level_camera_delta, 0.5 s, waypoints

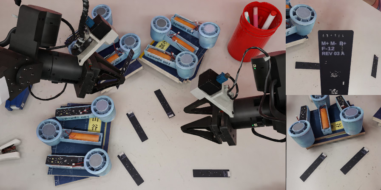R 100 525 202, -85 52 8, 21 19 96, 42. L -49 509 294, 86 50 12, 34 -36 -87, 19. Camera 711, 1 90 44, 100 -1 0

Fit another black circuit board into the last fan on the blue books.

R554548463513493451501 L472526525494494548481
